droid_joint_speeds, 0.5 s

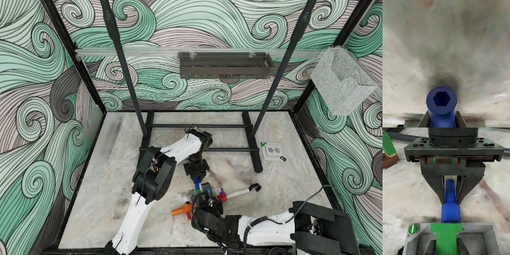R joints 76 101 40 12 48 40, 217 19 72, 83 24 -50, 27 -96 -1, 17. L joints -35 136 107 -74 14 -50, 304 36 22, -31 -8 -95, 26 -96 -1, 20. Camera -52 74 844, 63 -1 -78, -1 -100 1

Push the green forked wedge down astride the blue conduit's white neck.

[0.00, 0.00, 0.00, 0.00, 0.00, 0.00, 1.00, 0.00, 0.00, 0.00, 0.00, 0.01, 0.00, 1.00]
